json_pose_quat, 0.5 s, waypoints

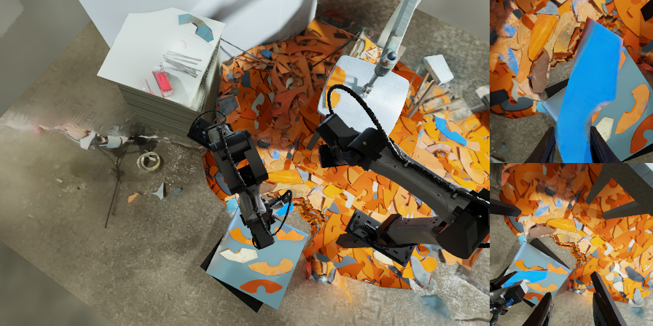R 102 -33 548, 19 16 -97, 64 -77 0, 40. L -107 44 318, 33 -15 -93, -48 -88 -3, 35. Camera -266 35 1420, 24 15 -96, 53 -85 0
{"right": {"position": [0.102, -0.033, 0.548], "rotation": [0.044, -0.932, -0.339, -0.118], "gripper": 0.040}, "left": {"position": [-0.107, 0.044, 0.318], "rotation": [0.031, 0.952, -0.246, 0.180], "gripper": 0.035}}

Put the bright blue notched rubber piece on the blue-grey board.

{"right": {"position": [0.282, 0.054, 0.584], "rotation": [0.024, -0.970, -0.210, -0.120], "gripper": 0.041}, "left": {"position": [-0.172, -0.051, 0.173], "rotation": [0.062, 0.914, -0.356, 0.185], "gripper": 0.000}}
